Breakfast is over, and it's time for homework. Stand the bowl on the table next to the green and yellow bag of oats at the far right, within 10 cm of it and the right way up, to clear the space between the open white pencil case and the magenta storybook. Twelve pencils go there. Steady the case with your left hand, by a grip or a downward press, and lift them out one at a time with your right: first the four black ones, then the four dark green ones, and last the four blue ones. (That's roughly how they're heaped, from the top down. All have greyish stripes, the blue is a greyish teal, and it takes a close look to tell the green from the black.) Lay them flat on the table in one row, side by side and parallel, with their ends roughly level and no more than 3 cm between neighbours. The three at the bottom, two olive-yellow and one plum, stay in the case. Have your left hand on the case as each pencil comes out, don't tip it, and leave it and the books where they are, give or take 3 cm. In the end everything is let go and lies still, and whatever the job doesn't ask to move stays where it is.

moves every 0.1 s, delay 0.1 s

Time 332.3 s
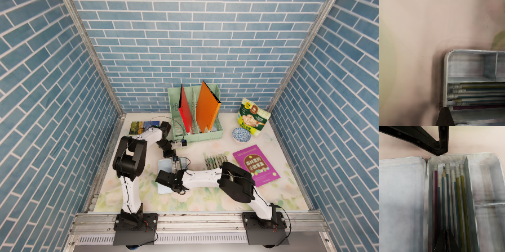C550 R482715343493577563599501510003 L479711366540591493518484403000

L497508495498500502500
L496508496498500502500
L497508495498500502500
L497508495498500503500
L497508495498500503500
L497508495498500502500
R501501501 L497508495498500502500
R501501502501500500498 L497508495498500502500
R501501504503500500498 L497508495498500503500
R501502505504499501498 L497508495498500502500
R501502508506499501498 L497508495498500502500
R501502509507499501498 L497508495498500502500
R500502509507499501498 L497508495498500502500
R500502509507499501498 L497508495498500502500
R500502509506499501498 L497508495498500503500
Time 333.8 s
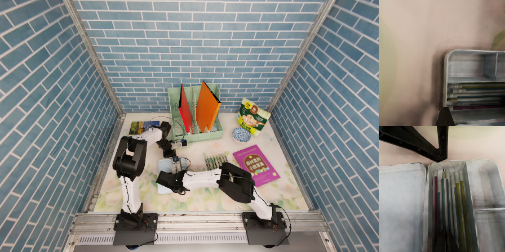C550 R482714345492572568599501510003 L479711366540591493518484403000

R500502509506499500498 L497508495498500502500
R500502508505499500498 L497508495498500502500
R500502507503499500498 L497508495498500503500
R501502505 L497508495498500502500
R501502505 L497508495498500502500
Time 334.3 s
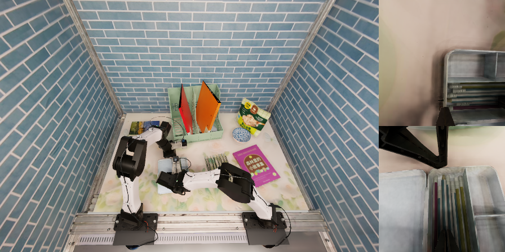C550 R481714346492569572600501510003 L479711366540591493518484403000

R501502504 L497508495498500502500
R501502504 L497508495498500502500
R501502504 L497508495498500502500
R501502503 L497508495498500503500
R501502503 L497508495498500502500
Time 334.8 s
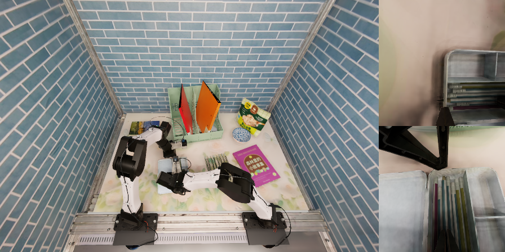C550 R481714347492568572599501511002 L479711366540591493518484403000

R501502503 L497508495498500502500
R501503503 L497508495498500503500
R501502503 L497508495498500503500
R501502503 L497508495498500502500
R501502503 L496508495498500502500
R501502503 L497508495498500502500
R501502503 L497508495498500502500
R500500502 L497508495498500503500
R499498501 L497508495498500502500
R499496501500500502498 L497508495498500502500
R498492501 L497508495498500502500
R498489501501500503498 L497508495498500503500
R497485501501500504498 L497508495498500503500
R496481500501500505498 L497508495498500502500
R496477500501500506498 L497508495498500502500
R496477500501500506498 L497508495498500502500
R496477500501500506498 L497508495498500502500
R496478500501500506498 L497508495498500502500
R496478500501500506498 L497508495498500502500
R496479501502500505499 L497508495498500503500
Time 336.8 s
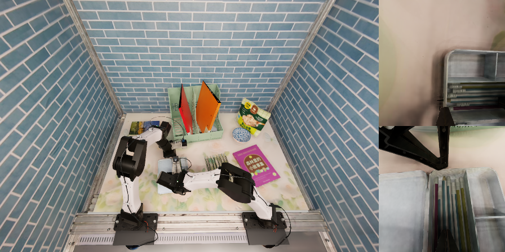C550 R481712346490569572599503511000 L479711366540591493518484403000

R497483501502500504500 L497508495498500503500
R498489501 L497508495498500503500
R500500500500500500500 L497508495498500502500
R500500500 L496508495498500503500
L497508495498500503500
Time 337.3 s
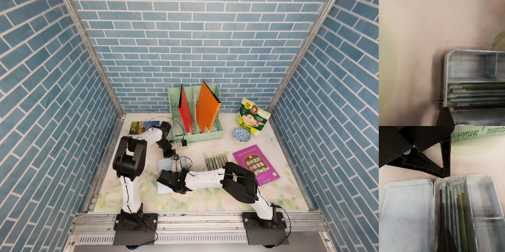C550 R481709346488568572599506511001 L479711366540591493518484403000

L497508495498500502500
R501500494496499500514 L496508495498500502500
R501499489492499500510 L496508496498500503500
R502497481485498501507 L497508495498501503500
R501495475480497502500 L497508495498501502500
R499493471477497503500 L497508495498500502500
R499493470475497503500 L497508495498500503500
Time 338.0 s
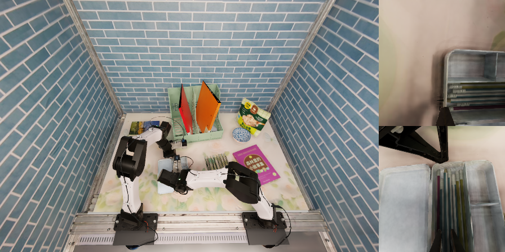C550 R481709339485580558599509513010 L479711366540591493518484403000

R500497469474497502500 L497508495498500503500
R502500467473496502500 L497508495498500502500
R502502469473496501500 L496508496498500502500
R502502470473496502500 L497508495498500503500
R500501473474496502500 L497508495498501503500
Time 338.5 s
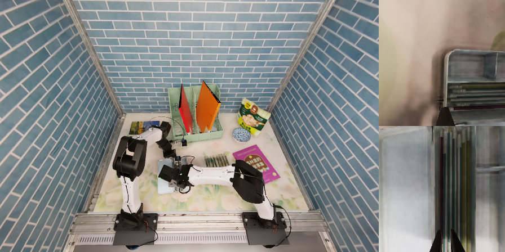C550 R482709330482593533598515513010 L479711366540591493518484403000

R499500476476497502500 L497508495498501502500
R498498479479497502500 L496508496498500503500
R497499481480497502500 L497508495498500503500
R499502482479496502500 L497508495498500503500
R499503485482496501500 L496508495498500503500
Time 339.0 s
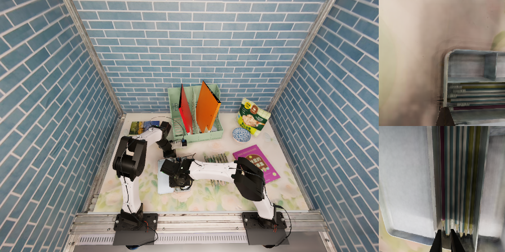C550 R483709324478597508597521510010 L479711366540591493518484403000

R499505486480495500500 L496508495498500503500
R499507485477494500500 L496508495498500503500
R499510486480494499500 L496508495498500502500
R502514487484495498500 L496508496498500502500
R503513487489496497500 L497508495498500503500
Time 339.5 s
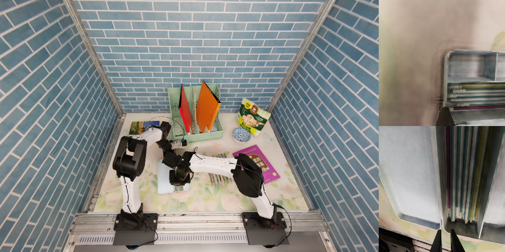C550 R482707322475596488596526507010 L479711366540591493518484403000

R501511490492496498500 L497508495498501503500
R500510493495497498500 L497508495498501503500
R500511496496497498500 L496508495498500503500
R500511497497498497500 L496508495498500503500
R500510498498498498500 L496508495498500502500
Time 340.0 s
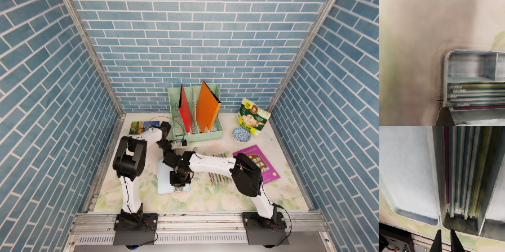C550 R482709320475595483596526508010 L479711366540591493518484403000

R501506498 L496508495498500503500
L497508495498500503500
L497508495498501503500
L496508495498500503500
L496508496498500503500
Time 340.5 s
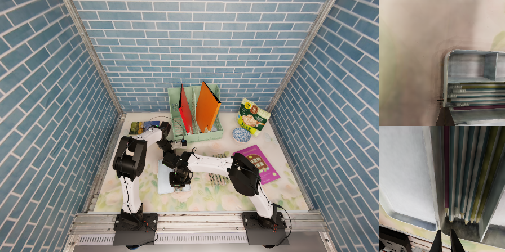C550 R482710320476595482596526509010 L479711366540591493518484403000

L496508495498500503500
L497508495498500503500
R501503500500500499500 L496508495498500503500
R502506500499500498500 L496508495498500503500
R502507500 L496508496498500502500
R502509500 L496508495498500503500
R502510500499500497500 L497508495498500503500
R502509500 L497508495498501503500
R501510500 L496508496498500503500
R500509500499500498500 L496508496498500502500
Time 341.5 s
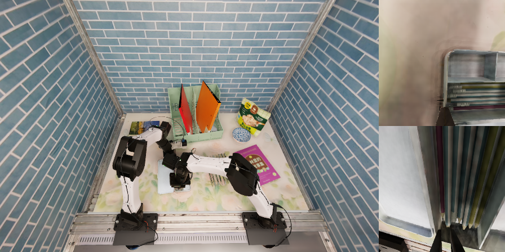C550 R483713319479596480597523509010 L479711366540591493518484403000

R500506500 L496508495498500503500
R500505500 L497508495498501503500
L497508495498501503500
L496508495498500503500
L496508495498500503500
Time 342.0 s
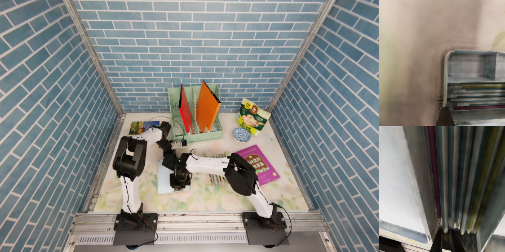C550 R483715319480596480597522509010 L479711366540591493518484403000

L496508495498500503500
L496508495498500503500
L496508495498500502500
L496508495498500503500
R498499501 L497508495498501503500
R498498501 L497508495498501503500
L496508495498500503500
L496508496498500503500
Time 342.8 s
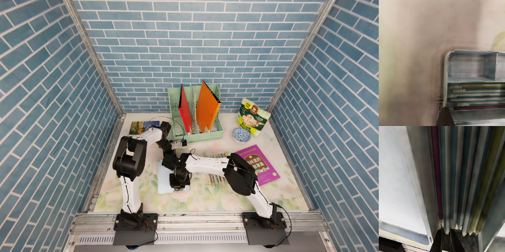C550 R483714320480596480597522509010 L479711366540591493518484403000

L496508495498500503500
L496508495498500503500
L496508495498500503500
L497508495498500503500
R500503500 L497508495498500503500
R500505500 L496508496498500502500
R500507500 L496508496498500503500
R500507500500500499500 L496508495498500503500
R501506500 L497508495498501503500
R500505500 L496508495498500503500
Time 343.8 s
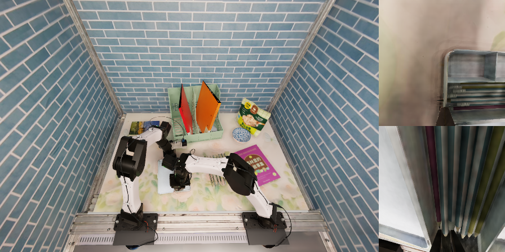C550 R483716319481596479597521509010 L479711366540591493518484403000

R500502501 L496508495498500503500
L497508495498500503500
L496508495498500503500
L496508496498500503500
L496508496498500503500
L496508495498500503500
L496508495498500503500
L496508496498500503500
L496508495498500503500
L497508495498500503500
L497508495498501503500
R501501499 L496508495498500503500
R501502499 L496508496498500503500
R501502499499500500490 L496508496498500503500
R501502499499501500490 L496508496498500502500
R501502499499501500495 L496508496498500503500
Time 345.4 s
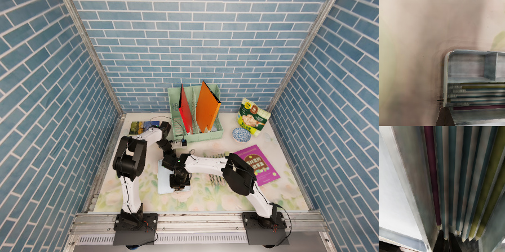C550 R483716319481596479597521509005 L479711366540591493518484403000

R502502500 L497508495498501503500
R502502500 L497508495498501503500
R502502500 L496508495498500503500
R502502500 L496508496498500503500
R502502499 L496508495498500503500
R502502499 L496508495498500503500
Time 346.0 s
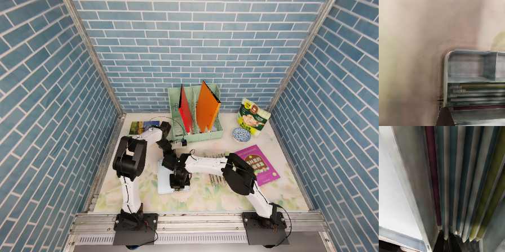C550 R483716319480596479597522509005 L479711366540591493518484403000

R502501499 L497508495498501502500
R502501499 L497508495498501503500
R502501499 L497508495498500503500
R502501499 L497508495498500503500
R502501499 L496508496498500503500
R501501499 L496508496498500503500
R501501499 L496508496498500503500
L496508496498500503500
L496508495498500503500
L496508495498500503500
L496508496498500503500
R501500500 L496508496498500503500
R501498500501500499495 L496508495498500503500
R501495500 L497508495498501503500
R501492501502500500495 L496508495498501503500
R501488502503500501495 L496508496498500503500
R501483502503500501495 L496508496498500503500
R501479502504500502495 L497508495498500503500
R501475502504500502495 L496508495498501503500
R501472503504500503495 L496508495498500503500
R499470503504500503495 L496508496498500503500
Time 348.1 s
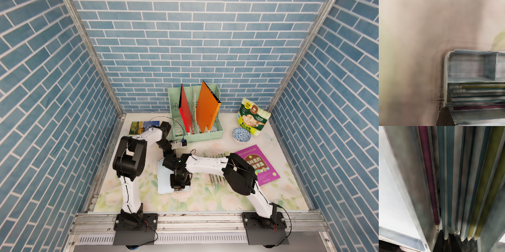C550 R484716319480596479597522508005 L479711366540591493519484403000

R498471503504499504495 L496508496498500503500
R496474503504499504495 L496508495498501503500
R495475502504499505495 L496508495498501503500
R494476502503499505495 L496508495498501503500
R494476502503499505496 L496508495498500503500
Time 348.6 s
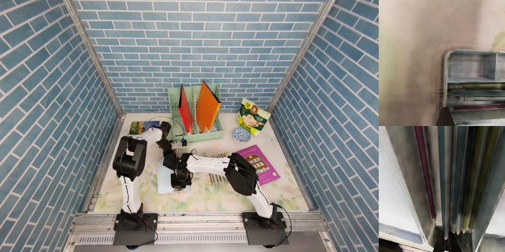C550 R485714319481596480598521508005 L479711366540591493519484403000

R493476503503499505496 L497508495498500503500
R493478503503499505496 L497508495498500503500
R493484503502499504496 L496508495498501503500
R494491502502500503496 L496508496498500503500
R497498501 L496508496498500503500
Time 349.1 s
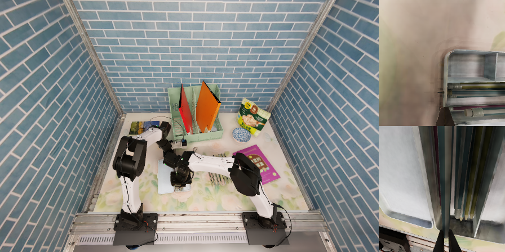C550 R483708320477596482597524509005 L479711366540591493519484403000

L496508495498500503500
L496508496498501503500
L496508495498501503500
R511499502500499498496 L496508495498500503500
R522496505500499497496 L496508495498500503500
R534496506500498494496 L496508495498500503500
R542498508500497491496 L496508495498501503500
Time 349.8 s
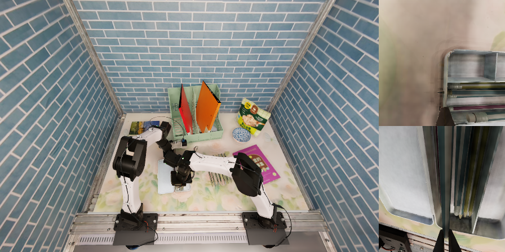C550 R487707321478596483597524509005 L479711366540591493519484403000

R548503509499496487496 L496508495498501503500
R552507507499494484496 L497508495498501503500
R548508504498494484496 L497508495498500503500
R549510503498495486496 L496508495498500503500
R550511503498496489496 L496508496498500503500
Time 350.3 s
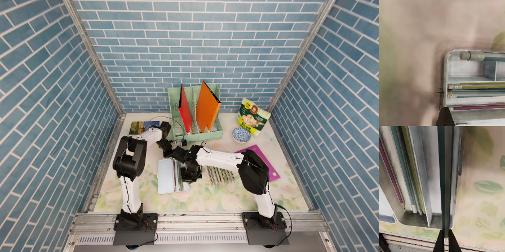C550 R504707326493598483599510513005 L479711366540591493519484403000

R540510501499497492496 L496508496498500503500
R539510503499497494496 L496508495498501503500
R537512504499497496496 L496508496498500503500
R531512503499497497496 L496508495498500503500
R529512506499498497496 L496508495498500503500
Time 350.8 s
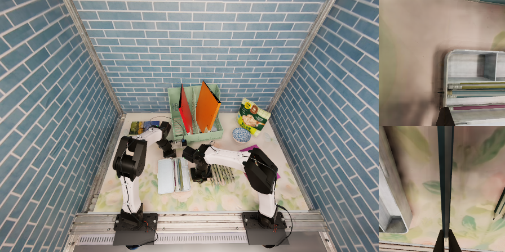C550 R518710327499598482599503513005 L479711366540591493519484403000

R524511506500497498496 L496508495498501503500
R524511504500497498496 L496508495498501503500
R522509503500498498496 L496508495498501503500
R517509503 L496508495498500503500
R514510502 L497508495498500503500
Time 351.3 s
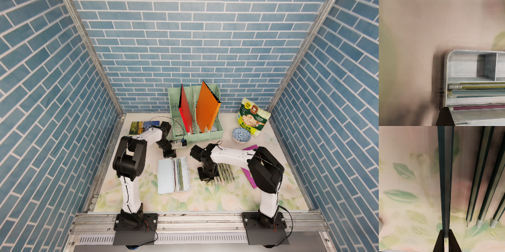C550 R525712329500598482599502515005 L479711366540591493519484403000

R513511501 L497508495498500503500
R511511500 L496508495498501503500
R508511500 L496508496498500503500
R506512500 L496508496498500503500
R506513499 L496508495498500503500
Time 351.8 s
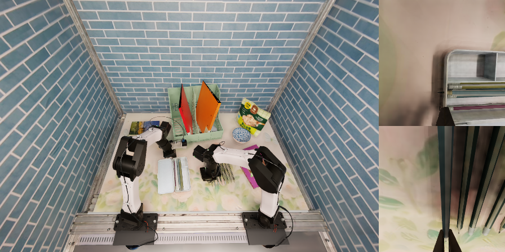C550 R527715329500599483599503515005 L479711366540591493519484403000

R506512499 L496508495498500503500
R506510499 L496508495498501503500
R505508499498499498496 L496508495498501503500
R506508498498499497496 L496508495498500503500
R506508497498499497496 L496508495498500503500
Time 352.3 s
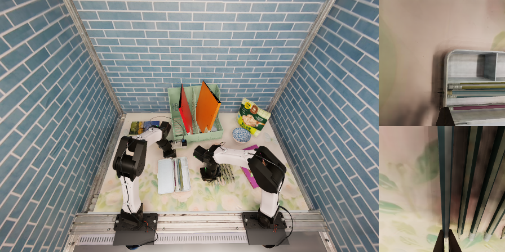C550 R527715330500599484599503516005 L479711366540591493519484403000

R506507497498499497496 L496508495498500503500
R505507497498500497496 L496508495498501503500
R504506497498500498496 L496508495498501503500
R503505498 L496508495498501503500
R502502498 L496508495498500503500
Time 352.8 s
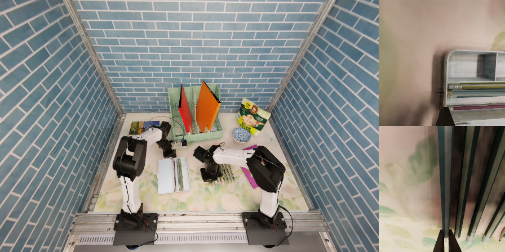C550 R529717329502598482599501516005 L479711366540591493519484403000

L496508495498500503500
L496508495498500503500
L496508495498501503500
R499501499 L496508495498501503500
R498502499499500501496 L496508495498501503500
R497502499 L496508495498500503500
R497503499 L497508495498500503500
R497503499499500501514 L497508495498500503500
R497503499499500501505 L496508495498501503500
R497502499 L496508496498500503500
R497501499 L496508496498500503500
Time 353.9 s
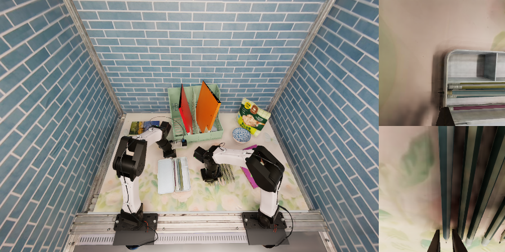C550 R529717329503598482599500516010 L479711366540591493519484403000

R496501500 L496508495498500503500
R496501500 L496508495498501503500
R496501500 L496508495498501503500
R496501500 L496508496498500503500
R496501500 L496508495498500503500
R496501500 L496508495498500503500
R497500500 L497508495498501503500
R498500500 L496508495498501503500
L496508495498500503500
L496508495498500503500
L496508495498500503500
L496508495498501503500
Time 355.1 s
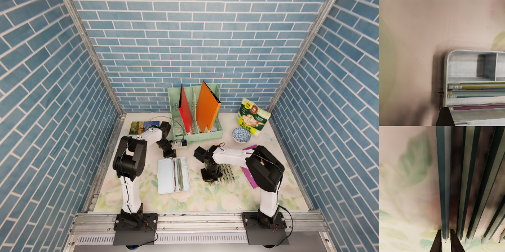C550 R529717329502598481599501516010 L479711366540591493519484403000

L496508496498501503500
L496508495498501503500
L496508495498500503500
L497508495498500503500
R498497501 L497508495498500503500
R497493503501500501500 L496508495498501503500
R495486503503500501500 L496508496498500503500
R495479504505500501500 L496508496498500503500
R490469506513502502500 L496508495498500503500
R486460507520503502500 L496508495498501503500
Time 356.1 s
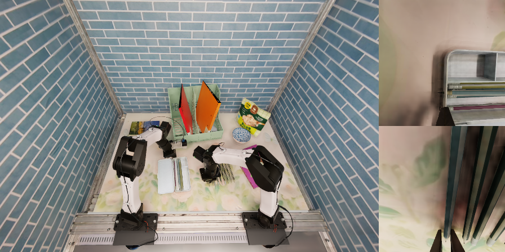C550 R526716329499598482599504516010 L479711366540591493519484403000

R475460510526505503500 L496508495498501503500
R467464517529507503500 L496508495498500503500
R475474519524508502500 L496508495498500503500
R473480523523508502500 L496508495498500503500
R471485524523509502500 L496508495498501503500
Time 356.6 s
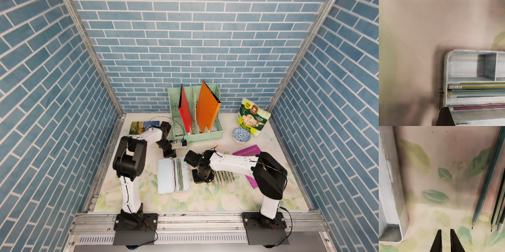C550 R514709329494600505598505517010 L479711366540591493519484403000

R465487525523508501500 L496508495498501503500
R460488524524508502500 L496508495498501503500
R459487526525508503500 L496508495498500503500
R463486526525509503500 L496508495498500503500
R475485523520508503500 L497508495498500503500
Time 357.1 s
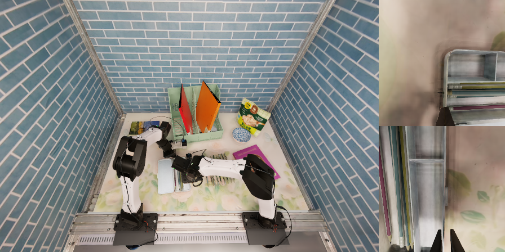C550 R497710334492596526599504515010 L479711366540591493519484403000

R479484522520508503500 L496508495498501503500
R482484521520508503500 L496508495498501503500
R480484521521507503500 L496508496498500503500
R481485518519506503500 L497508495498500503500
R489483516516506503500 L496508495498500503500
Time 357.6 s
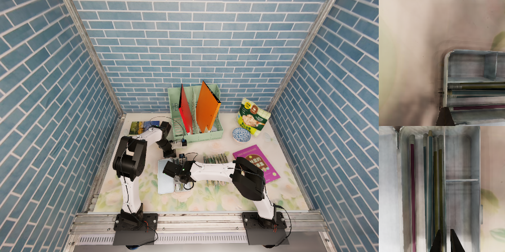C550 R489712337492591541599503513010 L479711366540591493519484403000

R490480517517506504500 L496508496498501503500
R487478517518506505500 L496508496498501503500
R485478516519506506500 L496508495498501503500
R484478516519506507500 L496508495498500503500
R484480515518506508500 L496508496498500503500
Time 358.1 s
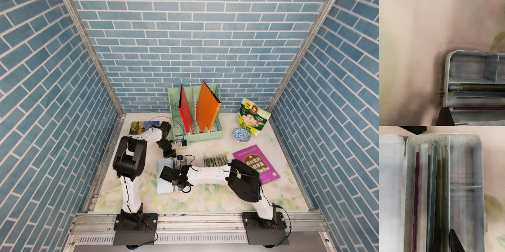C550 R487713338494585552599500511010 L479711366540591492519484403000

R485482515517505508500 L496508496498500503500
R488484515515505508500 L496508496498501503500
R492483514513505507500 L496508496499501503500
R495483513511505506500 L496508496499501503500
R496483512510505505500 L496508496499501503500
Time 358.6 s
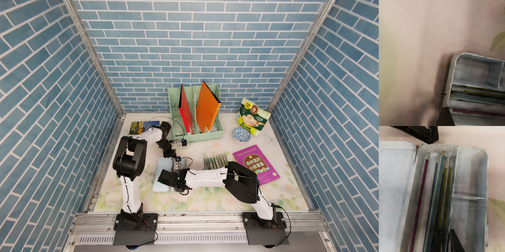C550 R485713339492582557599502511010 L479711366540591492519484403000

R497483511509505505500 L496508496499500503500
R498484510509504504500 L496508496499500503500
R498485509508504504500 L496508496499500503500
R499487507506503503500 L496508496499500503500
R500489505504502502500 L496508496499501503500
